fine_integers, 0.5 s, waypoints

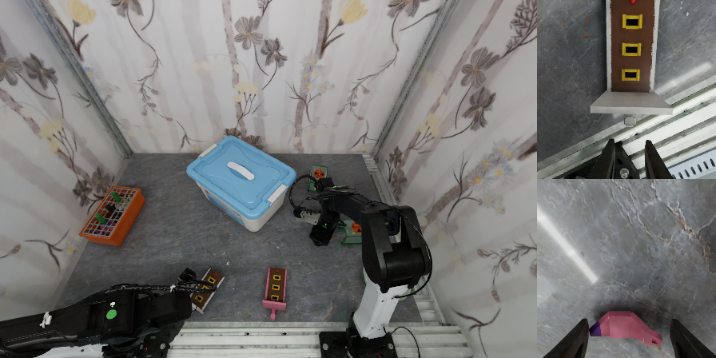R 327 -255 22, 2 1 -100, 86 -51 1, 72. L 67 175 82, 22 -14 -97, -49 -87 1, 28. Camera -57 -60 803, 63 -1 -77, 0 -100 1
32716,-25539,2172,27251,15585,301,7184,6688,17514,8248,29420,-7764,3855,2757

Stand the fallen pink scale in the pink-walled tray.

32095,-25663,1660,27296,15597,91,7064,6683,17504,8254,29422,-7772,3868,2802
